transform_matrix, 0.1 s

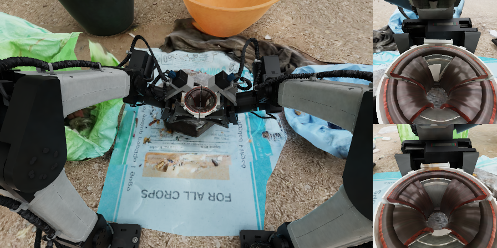R 342 -36 132, 4 93 -37, 100 -6 -3, 66. L 344 -2 134, -6 -93 -35, -100 6 1, 62. Camera 53 -2 571, 47 4 -88, 4 -100 -2
right matrix: 0.053 0.998 0.041 0.342 0.370 -0.058 0.927 -0.036 0.927 -0.034 -0.372 0.132; gripper: 0.066
left matrix: -0.008 -0.998 -0.059 0.344 -0.351 0.058 -0.935 -0.002 0.936 0.013 -0.351 0.134; gripper: 0.062

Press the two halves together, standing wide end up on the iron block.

right matrix: 0.086 0.996 0.011 0.336 0.349 -0.040 0.936 -0.033 0.933 -0.077 -0.351 0.120; gripper: 0.055
left matrix: 0.011 -0.997 -0.072 0.339 -0.357 0.064 -0.932 -0.004 0.934 0.036 -0.356 0.121; gripper: 0.051
